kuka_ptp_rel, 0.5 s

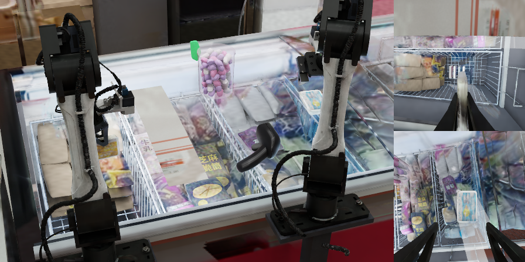R joints -29 106 71 -28 -13 -18, 401 -411 502, 51 -2 -86, -13 -99 -5, 85. L joints -2 111 73 -45 21 85, 369 154 459, 9 -37 -92, -100 -4 -8, 15. Camera -874 312 1351, 78 -25 -58, -30 -95 0

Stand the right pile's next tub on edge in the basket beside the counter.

R: PTP_REL {A1 -0.21, A2 0.39, A3 0.24, A4 0.14, A5 0.05, A6 -0.16}
R: GRIP(85.9)
L: PTP_REL {A1 0.10, A2 3.37, A3 -7.47, A4 9.20, A5 0.08, A6 1.29}
L: GRIP(12.7)
